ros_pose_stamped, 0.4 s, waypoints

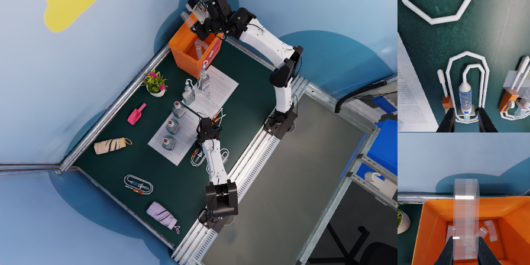R 585 -298 291, 79 0 -61, 0 -100 1, 22. L 232 88 47, -1 12 -99, -100 -4 0, 29. Camera 211 167 941, 11 -14 -98, -80 -60 0
right_pose: {position: {x: 0.5854, y: -0.2981, z: 0.2907}, orientation: {x: 0.897, y: 0.002, z: 0.442, w: 0.002}}
right_gripper: {position: 0.0220}
left_pose: {position: {x: 0.2323, y: 0.0885, z: 0.0467}, orientation: {x: -0.721, y: 0.690, z: 0.044, w: 0.042}}
left_gripper: {position: 0.0287}

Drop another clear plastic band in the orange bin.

right_pose: {position: {x: 0.5841, y: -0.2981, z: 0.2981}, orientation: {x: 0.895, y: 0.004, z: 0.447, w: 0.002}}
right_gripper: {position: 0.0203}
left_pose: {position: {x: 0.2323, y: 0.0885, z: 0.0468}, orientation: {x: -0.721, y: 0.691, z: 0.044, w: 0.042}}
left_gripper: {position: 0.0284}
